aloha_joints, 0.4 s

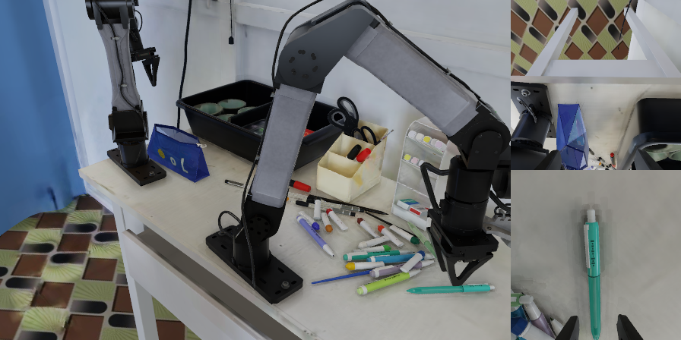R joints -50 101 68 -51 3 -12, 209 -483 46, 1 -8 -100, -61 -79 6, 32. L joints 61 88 74 -91 11 -33, 121 392 148, 2 -31 -95, 99 11 -1, 60. Camera -363 -685 530, 55 67 -50, 77 -63 0
[1.061, 1.528, 1.289, -1.585, 0.186, -0.583, 0.65, -0.865, 1.770, 1.184, -0.899, 0.057, -0.211, 0.35]

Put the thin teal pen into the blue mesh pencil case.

[1.061, 1.528, 1.289, -1.585, 0.186, -0.583, 0.65, -0.873, 1.789, 1.221, -0.896, 0.018, -0.237, 0.34]
